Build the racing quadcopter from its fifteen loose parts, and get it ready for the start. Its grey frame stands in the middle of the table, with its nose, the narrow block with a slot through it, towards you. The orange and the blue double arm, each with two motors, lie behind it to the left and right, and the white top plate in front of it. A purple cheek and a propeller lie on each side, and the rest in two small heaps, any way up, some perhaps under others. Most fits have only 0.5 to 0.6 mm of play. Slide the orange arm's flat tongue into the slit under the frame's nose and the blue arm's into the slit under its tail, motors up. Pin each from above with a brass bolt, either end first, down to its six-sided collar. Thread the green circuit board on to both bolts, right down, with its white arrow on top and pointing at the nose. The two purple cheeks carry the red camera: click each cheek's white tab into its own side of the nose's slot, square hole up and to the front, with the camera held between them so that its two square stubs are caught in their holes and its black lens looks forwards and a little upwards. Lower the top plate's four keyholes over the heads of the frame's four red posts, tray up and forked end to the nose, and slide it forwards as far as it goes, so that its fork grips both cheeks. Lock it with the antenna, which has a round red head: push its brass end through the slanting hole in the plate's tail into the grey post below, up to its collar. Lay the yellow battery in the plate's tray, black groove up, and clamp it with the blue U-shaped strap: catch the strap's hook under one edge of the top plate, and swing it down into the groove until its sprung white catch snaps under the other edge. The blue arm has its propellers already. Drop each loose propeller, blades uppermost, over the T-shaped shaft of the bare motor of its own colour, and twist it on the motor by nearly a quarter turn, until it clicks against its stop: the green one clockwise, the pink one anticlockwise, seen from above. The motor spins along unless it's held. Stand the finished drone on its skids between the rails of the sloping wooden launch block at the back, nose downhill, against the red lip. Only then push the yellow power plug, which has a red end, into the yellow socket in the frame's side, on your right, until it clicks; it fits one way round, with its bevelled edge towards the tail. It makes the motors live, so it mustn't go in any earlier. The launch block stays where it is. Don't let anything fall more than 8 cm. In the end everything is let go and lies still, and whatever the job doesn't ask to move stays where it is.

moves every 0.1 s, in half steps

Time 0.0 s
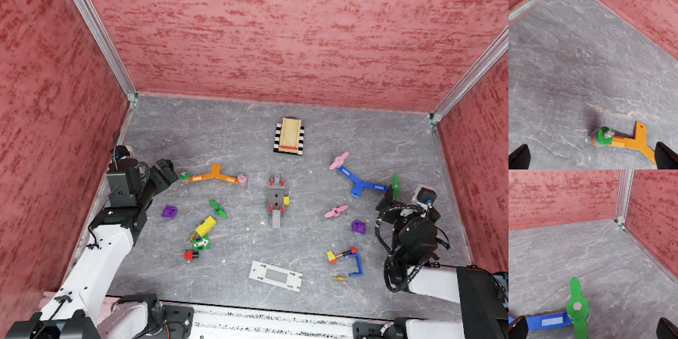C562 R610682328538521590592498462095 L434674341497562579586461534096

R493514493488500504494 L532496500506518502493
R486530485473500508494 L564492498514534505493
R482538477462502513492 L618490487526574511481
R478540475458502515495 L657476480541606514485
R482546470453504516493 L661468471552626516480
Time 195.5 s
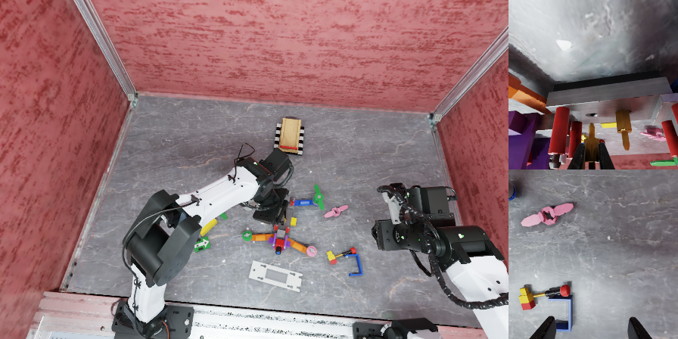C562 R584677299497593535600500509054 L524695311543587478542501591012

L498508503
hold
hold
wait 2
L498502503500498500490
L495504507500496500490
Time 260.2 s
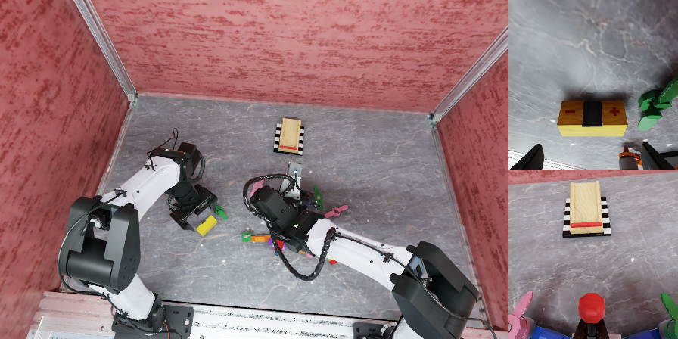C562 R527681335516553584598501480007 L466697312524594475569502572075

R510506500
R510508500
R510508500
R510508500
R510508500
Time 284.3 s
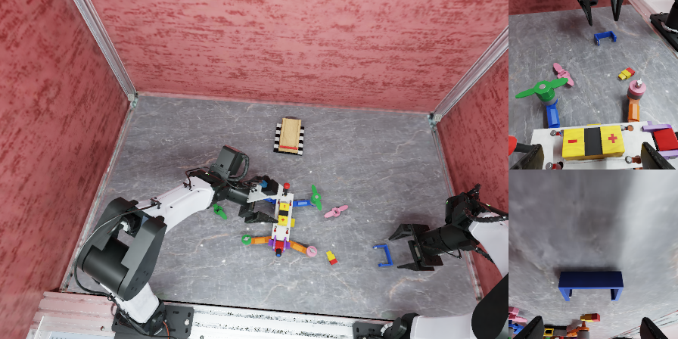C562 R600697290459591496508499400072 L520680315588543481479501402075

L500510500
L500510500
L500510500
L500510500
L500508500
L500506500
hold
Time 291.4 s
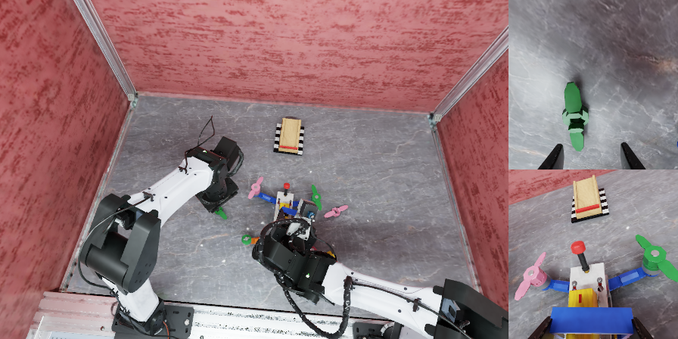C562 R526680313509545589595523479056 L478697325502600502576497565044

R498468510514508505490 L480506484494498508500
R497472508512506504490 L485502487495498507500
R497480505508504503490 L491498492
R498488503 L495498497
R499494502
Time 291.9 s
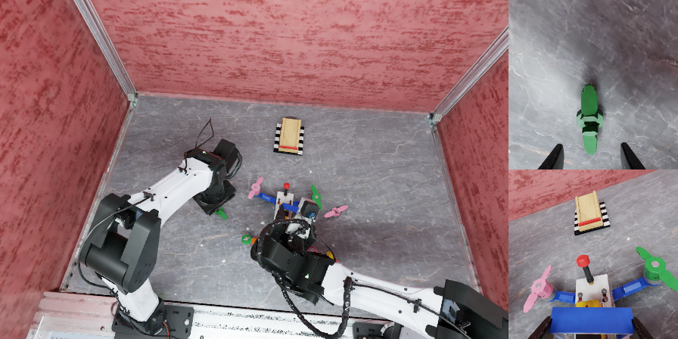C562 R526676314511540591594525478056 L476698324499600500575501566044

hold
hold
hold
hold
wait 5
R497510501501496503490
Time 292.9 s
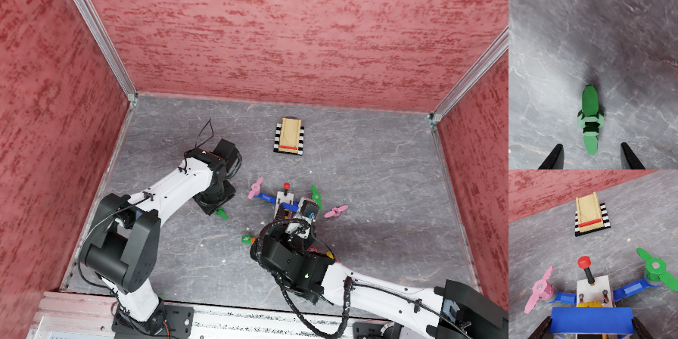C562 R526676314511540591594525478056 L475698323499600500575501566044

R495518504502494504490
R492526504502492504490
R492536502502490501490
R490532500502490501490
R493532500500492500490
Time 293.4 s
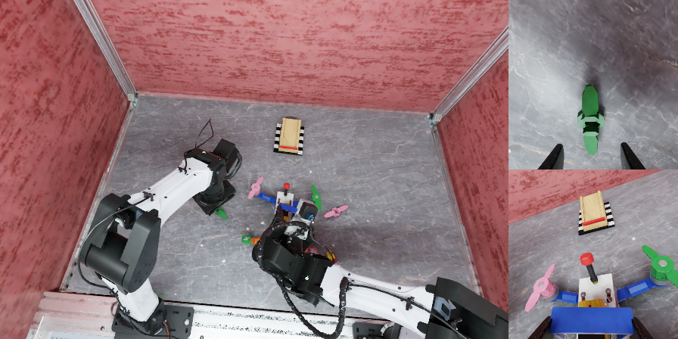C562 R525678314508537592594527481056 L475698323499600500575501566044

R497528498497492501490
R499530497497494498490
R503534495495494497490
R503534495495494497490
R503530495495494497490
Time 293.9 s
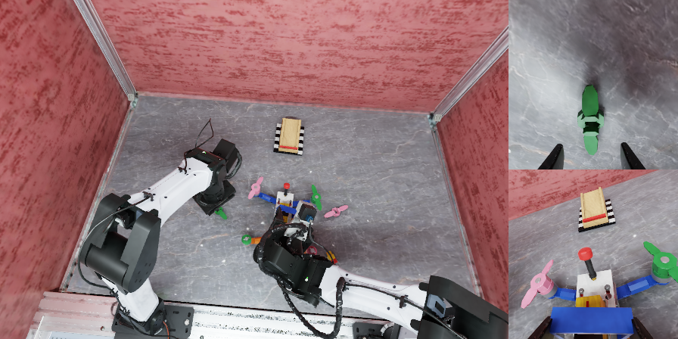C562 R525680314507537593595526482056 L475698323499600500575501566044

R501524496497494498490
R499520497496496499490
R499520497496496499490
R501520498496496499490
R501518496496496499490
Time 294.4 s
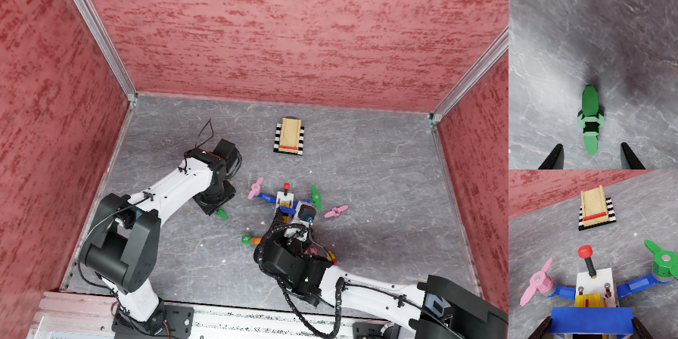C562 R525681314506538592595526483056 L475698323499600500575501566044

R502516497
R501510498
R500504500
hold
hold
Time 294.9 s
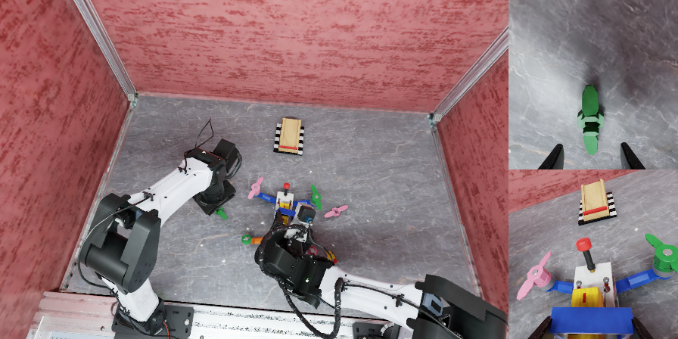C562 R525683313505539592595526484056 L475698323499600500575501566044

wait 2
R502504501
R501508503
R501512503
R502516501502500501490
R500512500
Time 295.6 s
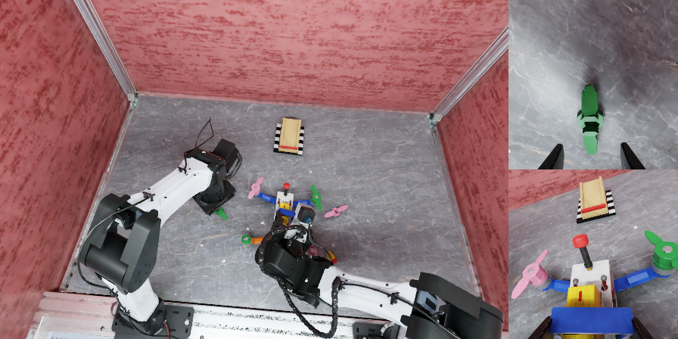C562 R525685313505539592595525484056 L475698324499600500575501566044

R497510498
R494506498
R494506498500500500490
R494504498
R491500499
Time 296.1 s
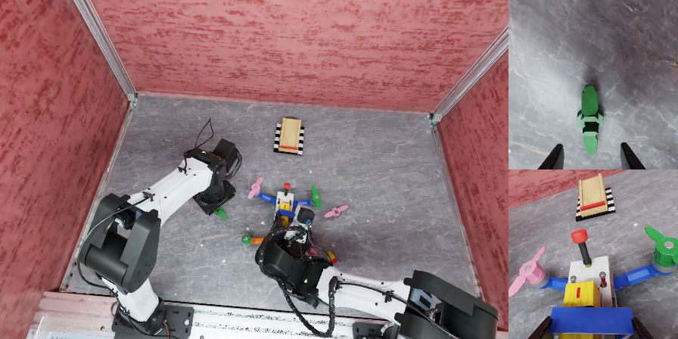C562 R525687314505539592595526484056 L475698324499600500575501566044

R488500499
R487500498501500498490
R487502501501500496490
R488504499500500493490
R491504503498500492490
R494504505498500492490
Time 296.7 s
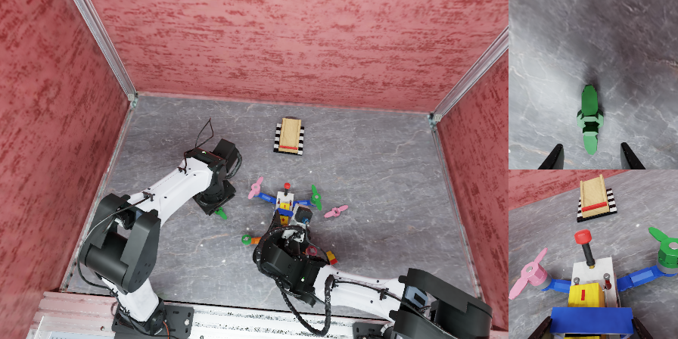C562 R524687314506538592595525484056 L475698324499600500575501566044

R495502504497500493490
R496500499499500494490
R496500499
R496500499
R496500499
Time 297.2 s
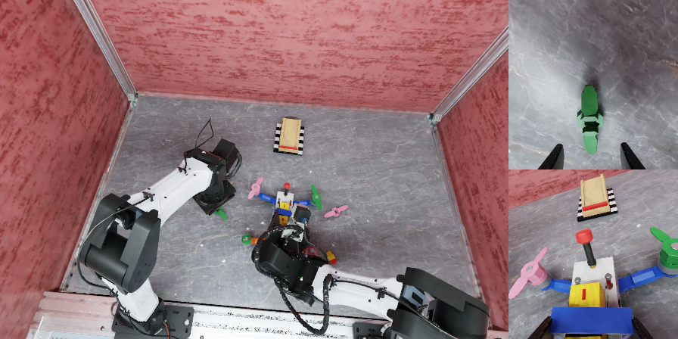C562 R524687315506538592596524484056 L475698324499600500575501566044

hold
hold
hold
hold
hold
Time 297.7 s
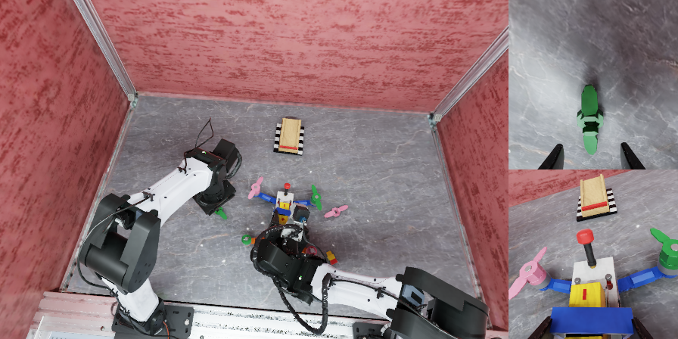C562 R524687315507539592596523483056 L475698324499600500575501566044

R499500497
R496498495500498500490
R496500492
R495500489498498499490
R494500491
R496500492
R496500492
R496500492
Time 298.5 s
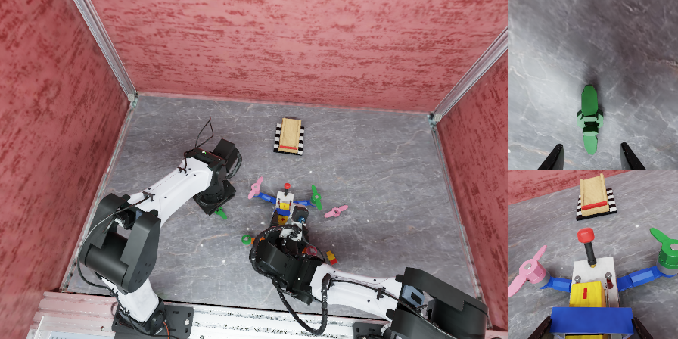C562 R523687314507539592596521484056 L475698324499600500575501566044

R495500494
R496500495
R495500497
R497500498
R497500498
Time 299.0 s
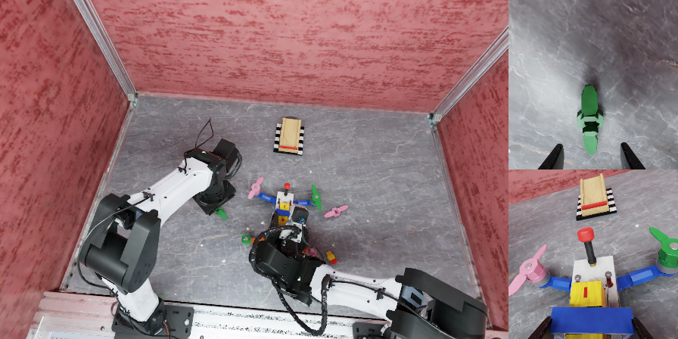C562 R523687314507539592596521483056 L475698324499600500575501566044

R497500498
R497500498
R497500498
R497500498
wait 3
R500502500499500497490
R505502503
R503504502498500489490
R503504499496500481490
R503506499495500475490
R503506502495502472490
R503510502496502471490
R503512502496502471490
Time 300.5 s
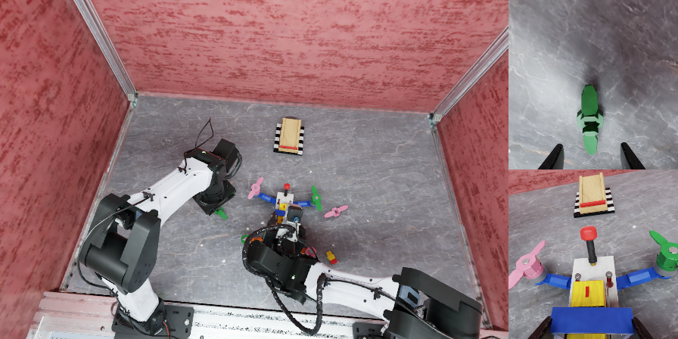C562 R523687314511540591598511483056 L475698324499600500575501566044

R503512502498500472490
R503512502498500472490
R499512502497500476490
R495512504498500479490
R495512504499498484490
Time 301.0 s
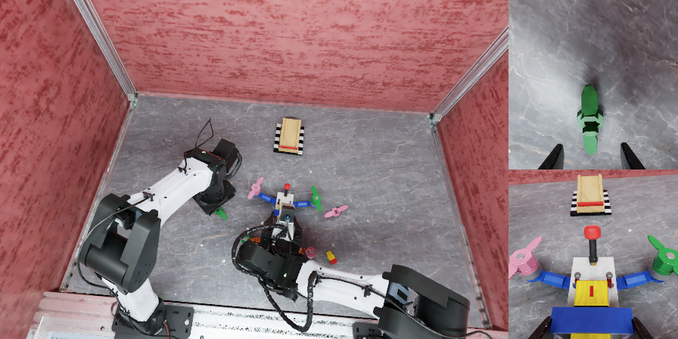C562 R522688314516540590598500482056 L475698324499600500575501566044

R495510504498498489490
R496510502497498493490
R498510503497498493490
R498510503499498494490
R498510503499498494490
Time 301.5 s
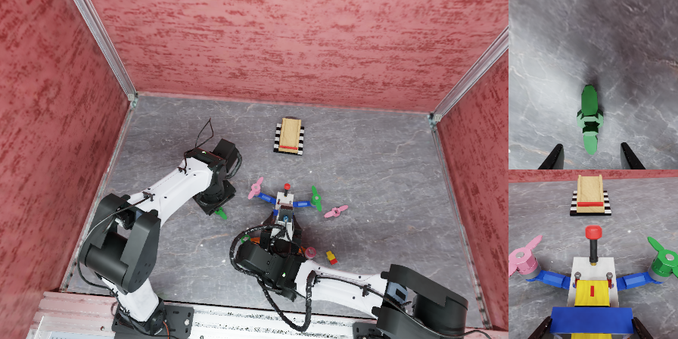C562 R522688314517539590598498483056 L475698324499600500575501566044

R498510503
R498510503
R498510503
R498510503
R499510502
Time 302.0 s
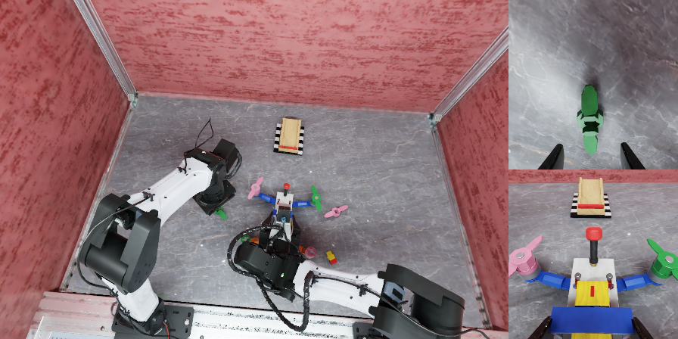C562 R521688314517538591598496483056 L475698324499600500575501566044

R501510503
R501508503
R501508503
R502508501
R502508501
R502508501
R502508501
R502508501
R502508501
R502504501
R500500500500500500490
R500500500500500500517
R500500500500500500517
R500498500500500500513
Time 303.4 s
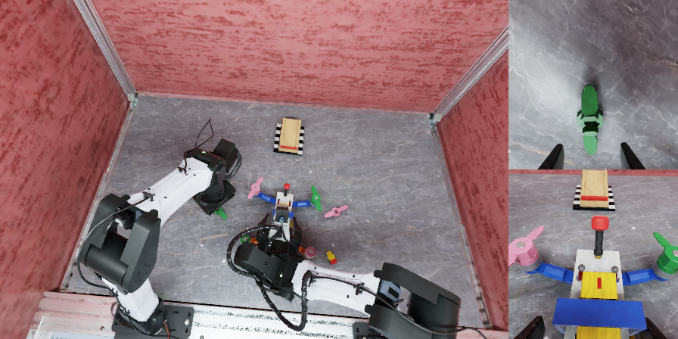C562 R520691313516541590599495485071 L475698324499600500575501566044

R505482503506504502500
R507476505509504501500
R507476505508504503500
R509466494507506500500
R512456486506506499500
R512444476507506497500
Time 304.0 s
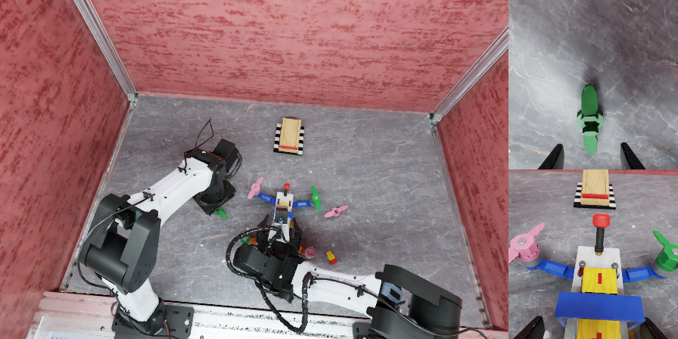C562 R520689312515542590599494486071 L475698324499600500575501566044

R509436472506506499500
R506440477507506500500
R504446483508506503500
R510462492507506500500
R514474497506506499500
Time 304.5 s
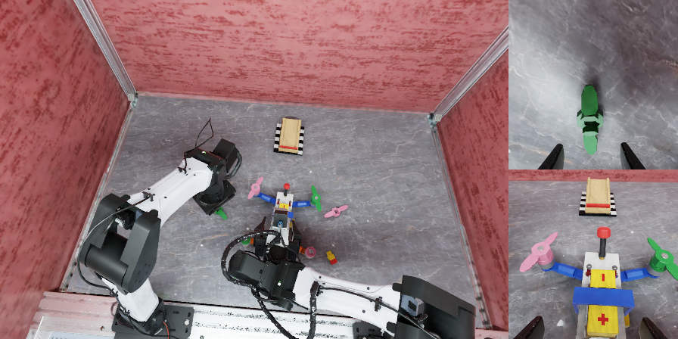C562 R518682308514541590599495486071 L475698324499600500575501566044

R514478500506506499500
R512478501507506500500
R510478502506506502500
R508478503508506503500
R506480502506504502500
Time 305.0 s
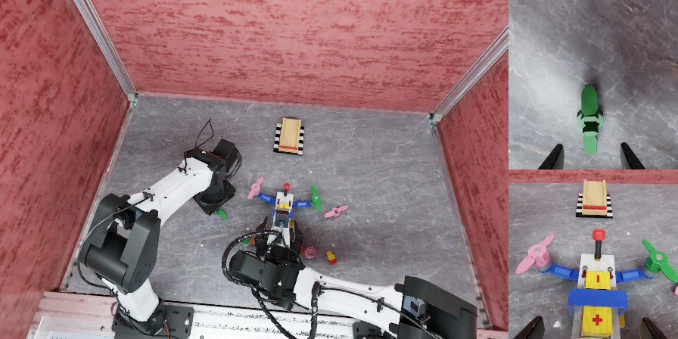C562 R519681308516540590599495485071 L475698324499600500575501566044

R506486502
R504494501
hold
hold
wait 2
R512490494492504502500
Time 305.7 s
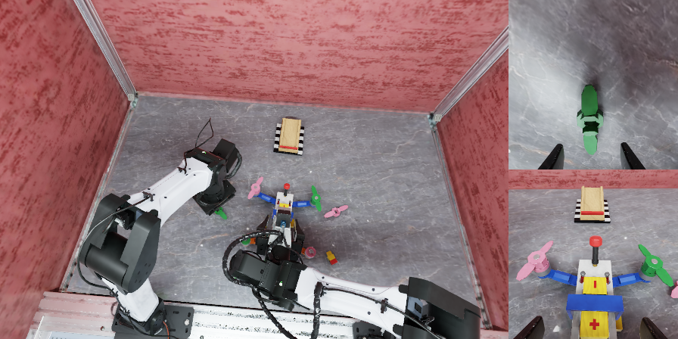C562 R520679308517539591599496483071 L475698324499600500575501566044

R522478489486506503500
R540484474468514514500
R550498459450520526500
R556524444431526537493
R557542435416532544493
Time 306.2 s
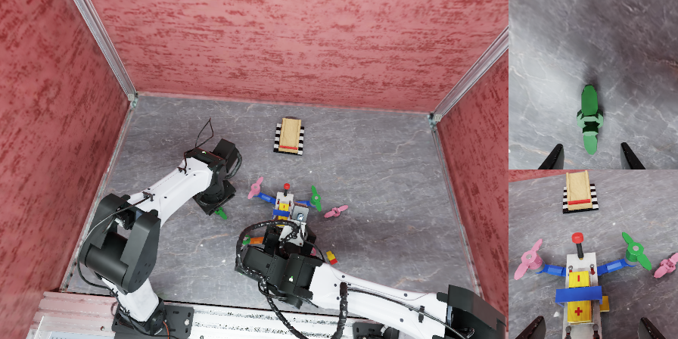C562 R526673304518556580596506474067 L475698324499600500575501566044

R554544436409538551492
R546536437407540557500
R538530439406540562495
R530528436408536563500
R523528436409532564495
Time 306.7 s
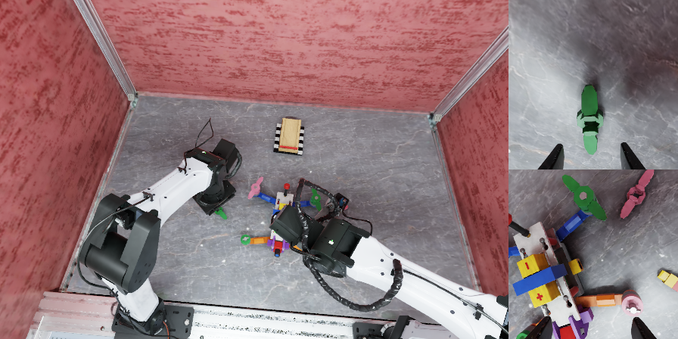C562 R538676300508591541579519442058 L475698324499600500575501566044

R517526437411530565500
R517524444414526567495
R518524447418524569500
R543548459429526563500
R565568470438528557500
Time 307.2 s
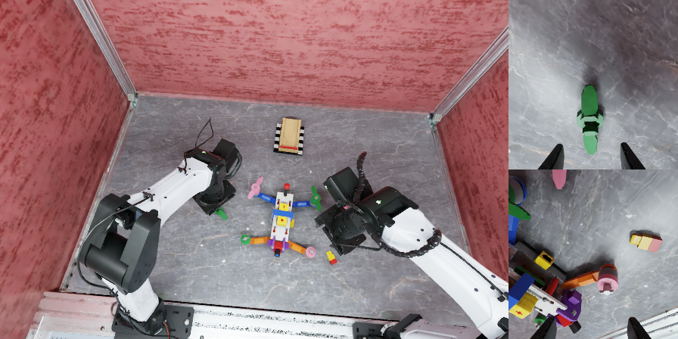C562 R550681297480598502552512416053 L475698324499600500575501566044

R564586467450524543500
R551590465462518534500
R517580461471506524500
R499566460476500520500
R485538473485496519500
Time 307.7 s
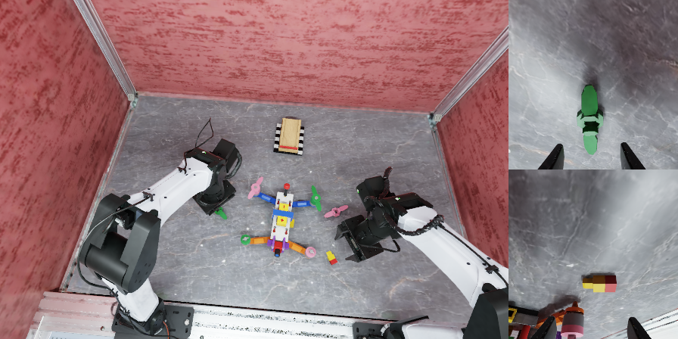C562 R563695292471595488539500408053 L475698324499600500575501566044

R484522481489496516500
R483514486490498515500
R484512484490498515500
R484512481488498514500
R485512480488498514500
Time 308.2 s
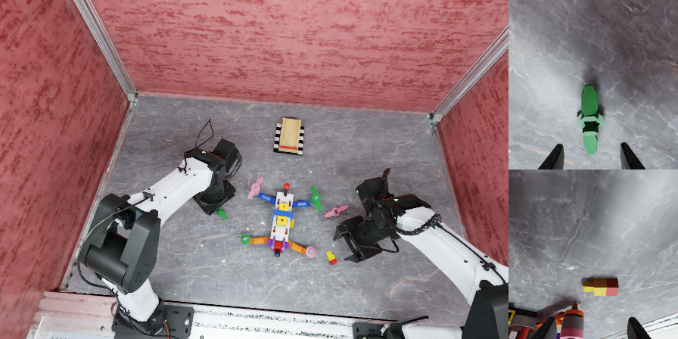C562 R562697292469594487540501408053 L475698324499600500575501566044

R486510481489498512500
R489504488493500510500
R492500494495500507500
R497500498
hold
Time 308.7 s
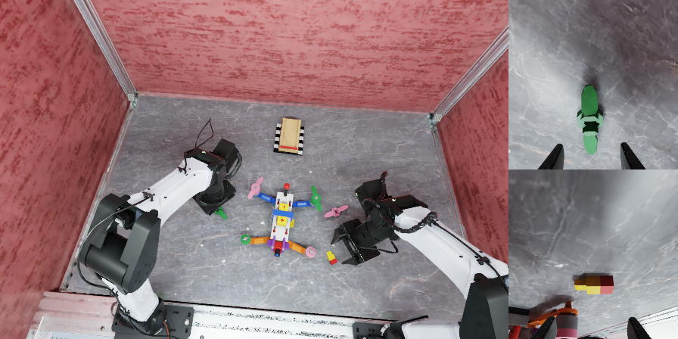C562 R560698290464592483540499408053 L475698324499600500575501566044

hold
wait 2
R497510501502500501500
R493522500502498504500
R492528497
R491528496499498504500
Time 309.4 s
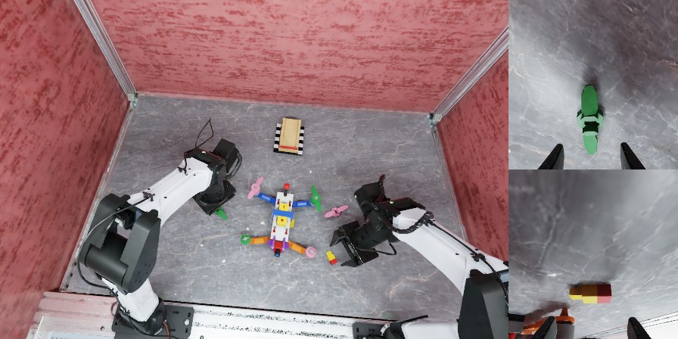C562 R560701289463591482540498408053 L475698324499600500575501566044

R493516500
R492508504
R492510504
R492514504
R493518503503500502500
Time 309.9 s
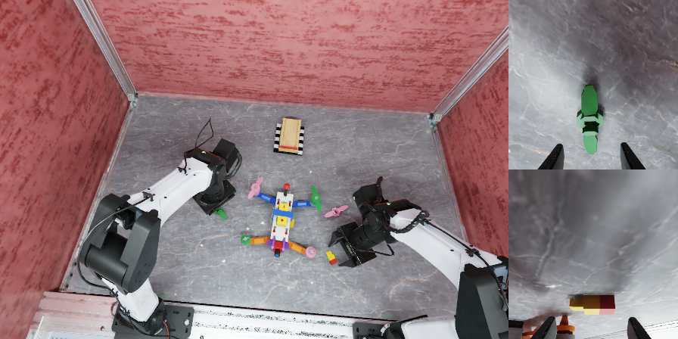C562 R559703289462591482540499408053 L475698324499600500575501566044

R493518500
R491518499502500501500
R491514499
R492510502
R493506500
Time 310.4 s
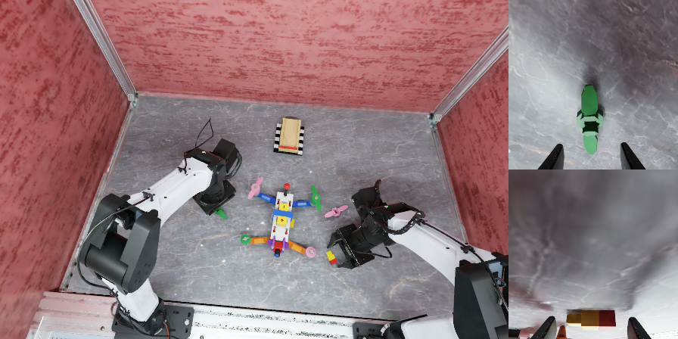C562 R559706289462591483540500408053 L475698324499600500575501566044

R493504500
R494502498
R494502498
R494502498
R495502497
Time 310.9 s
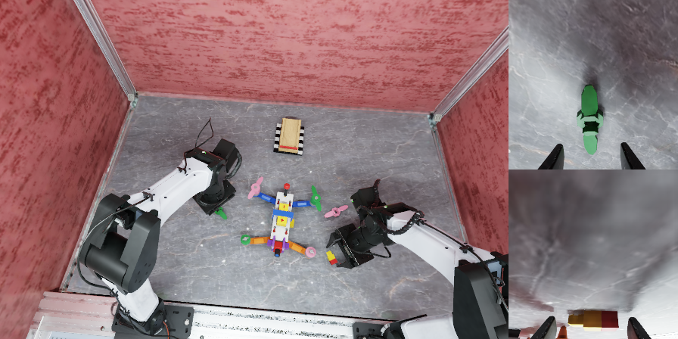C562 R559706289462591483541500409053 L475698324499600500575501566044

R497502498
hold
hold
hold
R500500500500500500470
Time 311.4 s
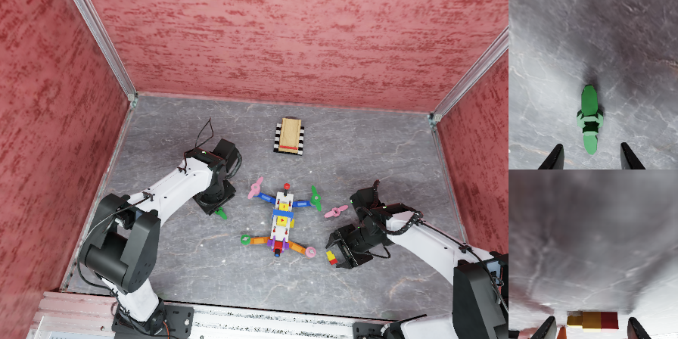C562 R559706289462591483540500408046 L475698324499600500575501566044

R500500500500500500470
R500500500500500500483
R500500500500498500488
R500500500500498500488
R500500500500500500488
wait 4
R502480494498498499490
R504460488495498497490
R502434508513482499490
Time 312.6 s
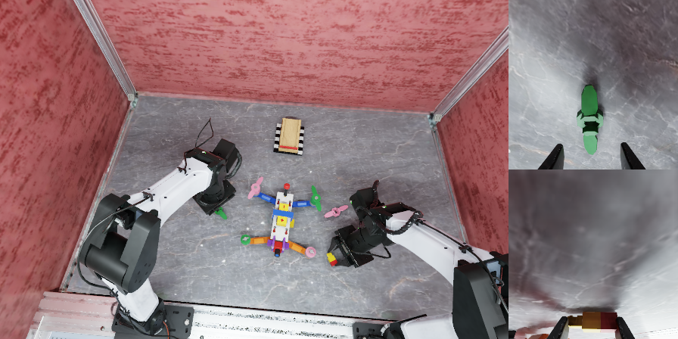C562 R558705288462590481541498409035 L475698324499600500575501566044

R499412536533468501490
R492418550554454503490
R491434548561446503490
R490452542565442501490
R489458551569442502490
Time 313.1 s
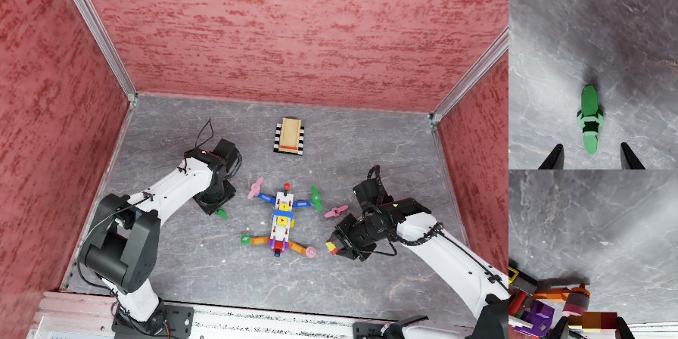C562 R555692294461592496562524425035 L475698324499600500575501566044

R478456556591424505490
R471452555612406507490
R469452549626396507490
R466446552635392509490
R464446553638390511490
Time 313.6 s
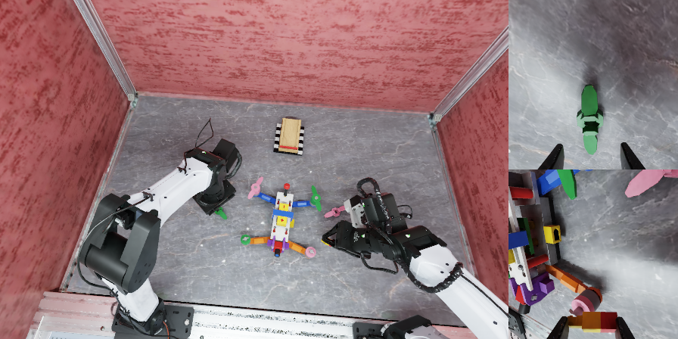C562 R551688296449583524584554491035 L475698324499600500575501566044

R462442551641388510490
R466444549643392512490
R470446547644396510490
R475458543636404511490
R480468542625412509490
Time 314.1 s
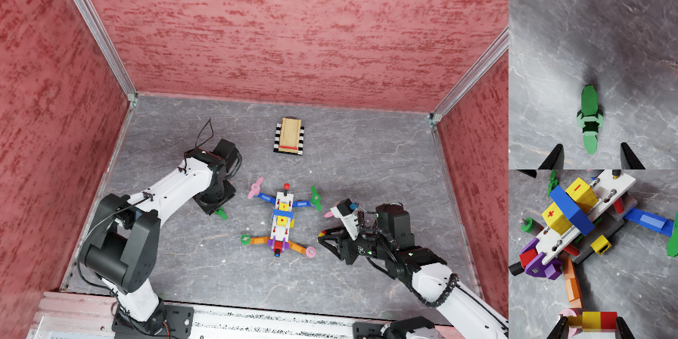C562 R548689299426559533561538570035 L475698324499600500575501566044

R485484543609426508490
R486488544596436508490
R487492547582450508490
R487494550570460507490
R486500549556472507490
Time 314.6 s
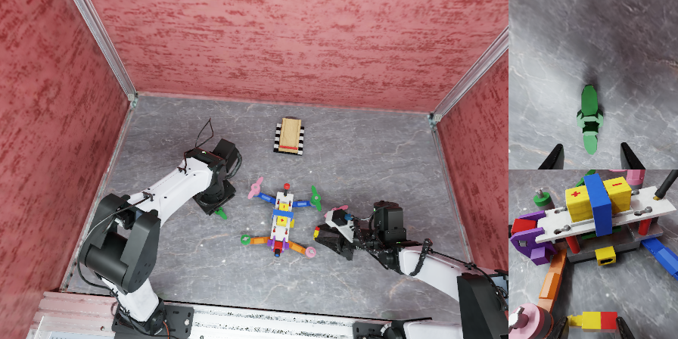C562 R546697302415546525533510594035 L475698324499600500575501566044

R487506547544480506490
R492512533530488506490
R495516521518492505490
R496500519517494504490
R496488519517496504490
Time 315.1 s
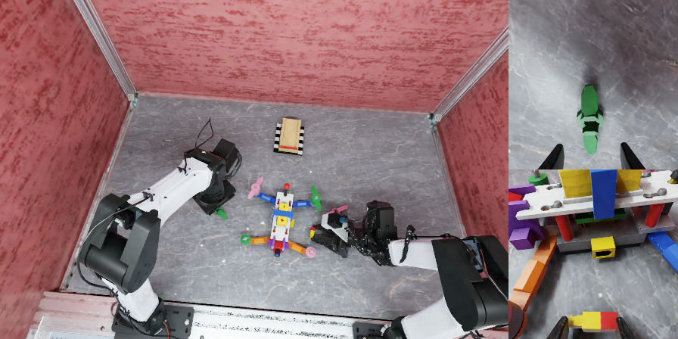C562 R545704304413544522527506596035 L475698324499600500575501566044

R496480519517496504490
R499480519514498505490
R499482519514498505490
R499482519514498505490
R497484515512498504490
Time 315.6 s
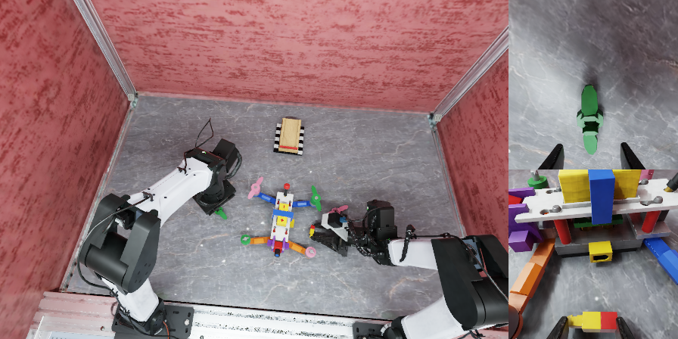C562 R545703305412542523527502596035 L475698324499600500575501566044

R499486512509498504490
R501492506
R501496503
hold
hold
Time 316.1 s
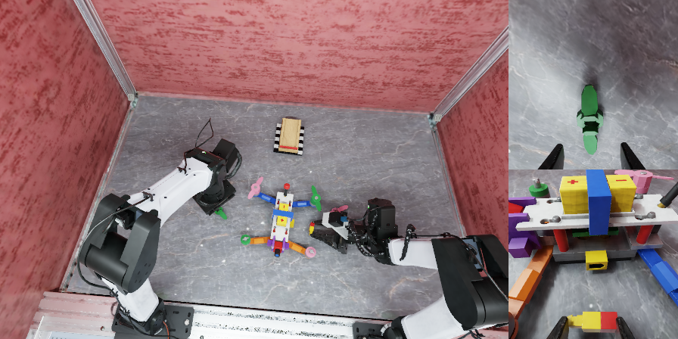C562 R545701306411540524525499597035 L475698324499600500575501566044

hold
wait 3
R501508498
R501514498499500497490
R501512498
R500512500
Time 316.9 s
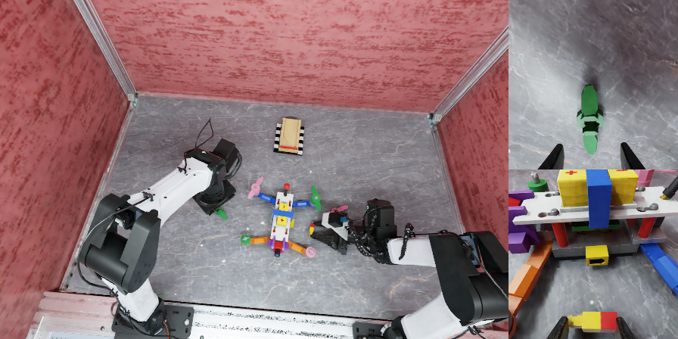C562 R545703306411540523525500597035 L475698324499600500575501566044

R501514503
R502512501
R500508500
hold
hold
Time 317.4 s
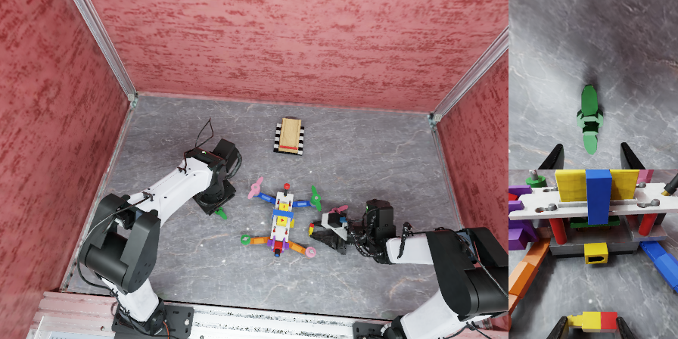C562 R545704306411540523525499597035 L475698324499600500575501566044

hold
R501504498
R501504498
R501504498
R501504498
R501504498
R501504498
R501504498
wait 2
